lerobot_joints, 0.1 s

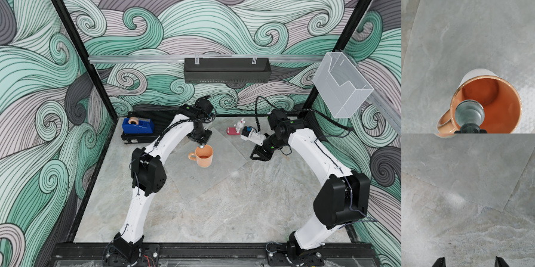R joints 11 97 86 -64 -19 -46, 344 -185 180, 21 36 -91, 86 -52 -1, 37. L joints -32 131 133 -75 -1 -1, 431 42 159, 26 -13 -96, -50 -86 -2, 15. Camera -128 36 876, 64 1 -76, 0 -100 -1
{"right_j1.pos": 11.2, "right_j2.pos": 96.8, "right_j3.pos": 85.5, "right_j4.pos": -63.5, "right_j5.pos": -18.7, "right_j6.pos": -45.6, "right_grip.pos": 39, "left_j1.pos": -31.7, "left_j2.pos": 131.4, "left_j3.pos": 132.6, "left_j4.pos": -75.2, "left_j5.pos": -1.4, "left_j6.pos": -1.2, "left_grip.pos": 15}

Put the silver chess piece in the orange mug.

{"right_j1.pos": 11.2, "right_j2.pos": 97.7, "right_j3.pos": 85.8, "right_j4.pos": -63.5, "right_j5.pos": -18.5, "right_j6.pos": -45.7, "right_grip.pos": 39, "left_j1.pos": -32.3, "left_j2.pos": 131.9, "left_j3.pos": 134.0, "left_j4.pos": -75.7, "left_j5.pos": -0.3, "left_j6.pos": -0.1, "left_grip.pos": 0}
